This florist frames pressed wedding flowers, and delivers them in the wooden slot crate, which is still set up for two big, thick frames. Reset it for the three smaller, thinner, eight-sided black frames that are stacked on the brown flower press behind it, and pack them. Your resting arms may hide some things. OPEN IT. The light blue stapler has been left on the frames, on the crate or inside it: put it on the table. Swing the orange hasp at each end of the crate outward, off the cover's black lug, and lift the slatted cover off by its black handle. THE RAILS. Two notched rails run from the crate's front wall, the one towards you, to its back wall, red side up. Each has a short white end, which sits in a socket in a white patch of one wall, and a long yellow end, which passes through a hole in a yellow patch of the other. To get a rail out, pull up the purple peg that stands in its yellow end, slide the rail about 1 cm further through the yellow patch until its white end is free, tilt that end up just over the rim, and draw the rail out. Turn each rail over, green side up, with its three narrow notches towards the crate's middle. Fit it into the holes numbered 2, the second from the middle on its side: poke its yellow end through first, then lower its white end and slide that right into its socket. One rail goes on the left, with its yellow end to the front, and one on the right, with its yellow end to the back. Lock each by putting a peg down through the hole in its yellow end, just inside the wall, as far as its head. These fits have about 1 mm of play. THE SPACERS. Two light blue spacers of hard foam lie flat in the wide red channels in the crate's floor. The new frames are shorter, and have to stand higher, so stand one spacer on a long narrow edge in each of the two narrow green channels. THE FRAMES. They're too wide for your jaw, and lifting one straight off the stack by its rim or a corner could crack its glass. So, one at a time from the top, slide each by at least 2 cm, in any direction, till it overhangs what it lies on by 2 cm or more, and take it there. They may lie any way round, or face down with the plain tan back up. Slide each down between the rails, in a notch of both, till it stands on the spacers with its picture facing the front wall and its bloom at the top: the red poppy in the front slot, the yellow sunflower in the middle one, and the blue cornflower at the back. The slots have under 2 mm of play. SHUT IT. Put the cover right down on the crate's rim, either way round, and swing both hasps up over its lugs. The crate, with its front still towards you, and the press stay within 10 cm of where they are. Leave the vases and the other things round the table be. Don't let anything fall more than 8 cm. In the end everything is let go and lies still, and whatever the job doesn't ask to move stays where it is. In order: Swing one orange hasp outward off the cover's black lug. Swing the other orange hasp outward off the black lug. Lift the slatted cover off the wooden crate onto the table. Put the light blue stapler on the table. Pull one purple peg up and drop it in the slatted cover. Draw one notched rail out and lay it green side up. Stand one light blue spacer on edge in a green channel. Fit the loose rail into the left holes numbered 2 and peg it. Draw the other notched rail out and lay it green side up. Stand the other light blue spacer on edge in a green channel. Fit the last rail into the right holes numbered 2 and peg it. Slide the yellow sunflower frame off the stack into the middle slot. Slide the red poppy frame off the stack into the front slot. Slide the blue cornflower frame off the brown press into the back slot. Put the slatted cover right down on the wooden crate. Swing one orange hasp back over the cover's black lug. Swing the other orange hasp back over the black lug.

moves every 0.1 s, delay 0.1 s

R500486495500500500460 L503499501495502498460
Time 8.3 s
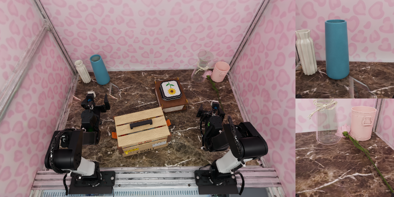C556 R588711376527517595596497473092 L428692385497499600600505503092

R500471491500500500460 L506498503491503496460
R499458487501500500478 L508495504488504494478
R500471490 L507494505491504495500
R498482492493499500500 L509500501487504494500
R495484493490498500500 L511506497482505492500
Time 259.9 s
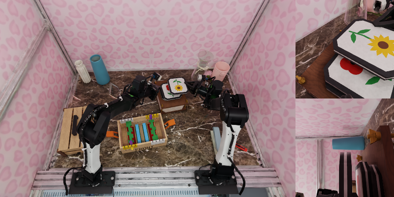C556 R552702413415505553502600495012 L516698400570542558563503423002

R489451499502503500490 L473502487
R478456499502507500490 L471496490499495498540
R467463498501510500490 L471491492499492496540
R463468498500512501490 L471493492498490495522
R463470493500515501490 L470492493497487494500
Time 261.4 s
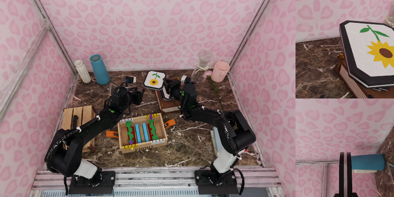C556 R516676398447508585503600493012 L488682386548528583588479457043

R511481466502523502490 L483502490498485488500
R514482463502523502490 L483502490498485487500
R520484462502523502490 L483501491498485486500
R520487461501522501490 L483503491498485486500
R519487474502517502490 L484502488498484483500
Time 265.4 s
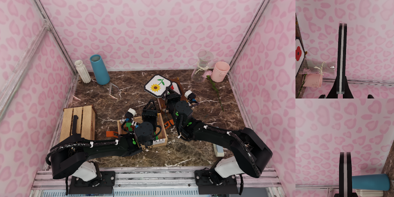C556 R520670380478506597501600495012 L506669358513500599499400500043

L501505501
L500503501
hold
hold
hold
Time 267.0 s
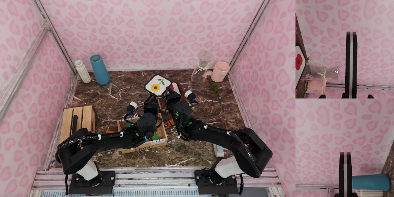C556 R520670380478505597501600495012 L507672369513501599501400501043

L504495506
L503495503
L503496501
L502496501
L502496501
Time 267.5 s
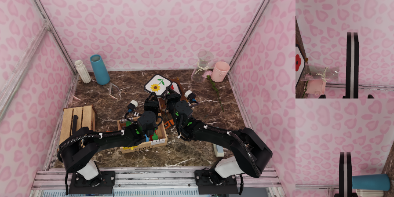C556 R520670380478505597501600495012 L508671370513501599501400501043

L502496501
L501497501
L500498500
hold
hold
L500498500501500500460
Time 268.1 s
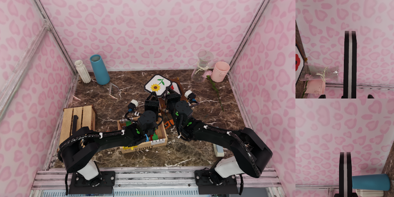C556 R520670380478505597501600495012 L508671371513501599502400500043

L500499500501500500460
L500499500501500499479
L500500500500500500489
L500500500500500500488
L500500500500500500488
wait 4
R500500500500500500532
R500500499500500500532
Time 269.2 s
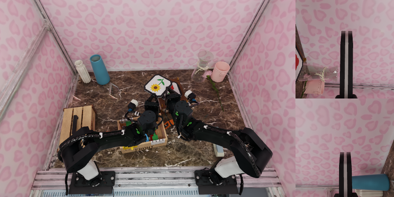C556 R520670380478505597501600495019 L508670371513500599502400500012

R500501499500500500524
R500504499
R501505500
R501505500
R504505485
R507505470498500497500
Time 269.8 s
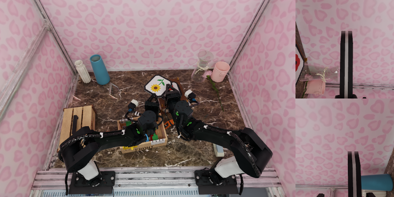C556 R520668380478504597500600496043 L508671371513500599502400500012

R509506461498500497500
R508508466497500492500 L498498505500501507490
R507515477496501486500 L497498511499502516490
R504522494495500477500 L496497516498503522490
R500527506495498471500 L497494516498504525490
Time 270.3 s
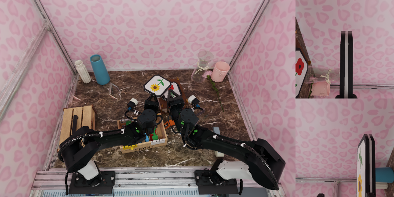C556 R522665369475503597503600498043 L507673374513504599514401502012

R497527513495496468500 L498493514498506526490
R494522517495494468500 L498493512498507527490
R492519518495493468500 L497493511497507528490
R491519517495491467500 L496492510497508527490
R492522516495490467500 L495492509497508527490
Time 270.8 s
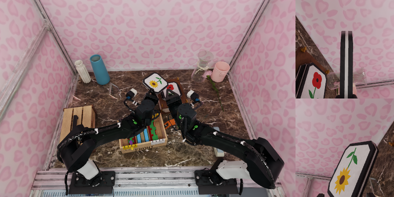C556 R521670374474513596531595495043 L505673380517512598542409504012

R493524515494489467500 L494492507497509527490
R494524515494488467500 L494493506497510527490
R495523514494487468500 L494492505497511527490
R496523514494486469500 L493492503497511526490
R497524513494486469500 L493491502496512526490
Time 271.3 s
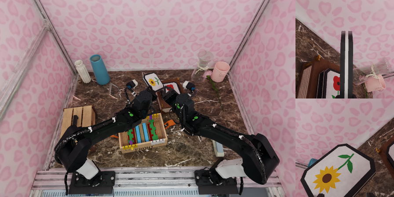C556 R520674381470527592563577498043 L502674384522526594572431503012

R498525512493485469500 L493491499496513525490
R499525512493484470500 L492491498496513525490
R501525511493483471500 L492492496496514525490
R502525510493482472500 L492492495496515524490
R503526508493481472500 L491492493496516524490
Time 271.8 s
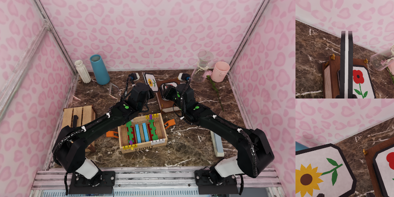C556 R522678387467541585584555506043 L498675385526540588590456494012

R503526508493480473500 L491492491496517523490
R504526506492479474500 L491491488496518522490
R505526505492478475500 L491491486496518521490
R507526504492477477500 L491491484496519520490
R508527503492475478500 L491491483495520520490
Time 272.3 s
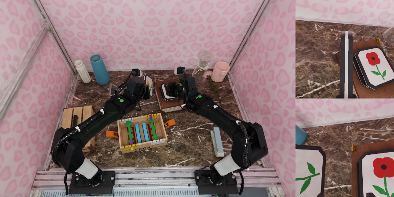C556 R525682391463553576592533521043 L495675383530553579595478479012

R510528501492474480500 L491491481495521519490
R510528499492473481500 L491491479495522518490
R510527497493472484500 L492494475495523517490
R510526496493470485500 L492495473495523517490
R512526495494469488500 L492494471495524515490
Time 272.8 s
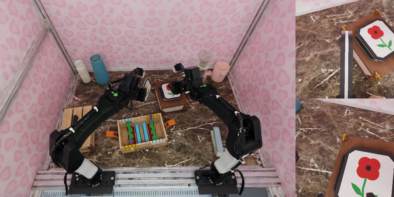C556 R532688395457566561587514547043 L491675376535568564589498454012

R513527494494468490500 L492492470495525514490
R514527491495468493500 L492492467495526513490
R514527490496467496500 L493492465495526512490
R514525489497467500500 L494493462495527510490
R515524489499467503500 L494494461495528509490
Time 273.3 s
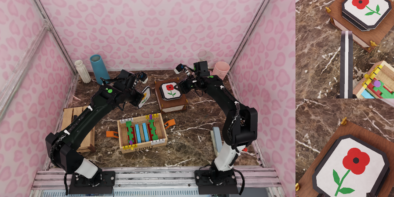C556 R540693397447571547571507570043 L488675367539578549573507432012

R516523488501468506500 L493494459495528507490
R516521487503469509500 L494494457494528506490
R517519488505471513500 L495494455494529505490
R518517490508473515500 L495494453494529504490
R519516491510476518500 L495496452494529502490
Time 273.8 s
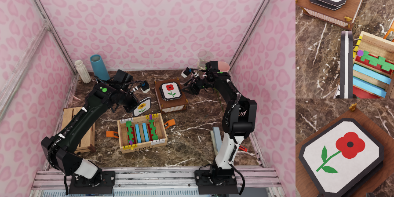C556 R551700399431565532546504589043 L486674355544585530546507412012

R520514492512478520500 L494498452494528501490
R510509491508484516500 L495507459495523499490
R500503489504489512500 L496516466495518499490
R492498488500492509500 L497519474495512499490
R490498488497494508500 L499519483496508499490
